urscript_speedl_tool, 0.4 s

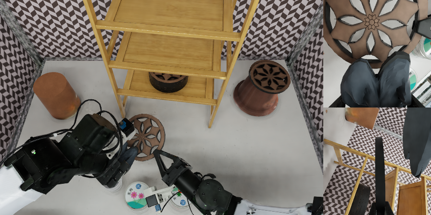R -15 629 221, -69 1 73, -28 -93 -25, 9. L -126 607 196, 30 90 30, 74 -3 -67, 73. Camera 830, -1 86 51, 100 1 0

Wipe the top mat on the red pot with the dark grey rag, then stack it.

speedl(in_tool([-0.062, 0.023, -0.006, 0.09, -0.39, 0.23]), a=5) # right
rq_move(255) # right
speedl(in_tool([-0.096, 0.001, -0.108, 0.02, 0.03, 0.00]), a=5) # left
rq_move(168) # left
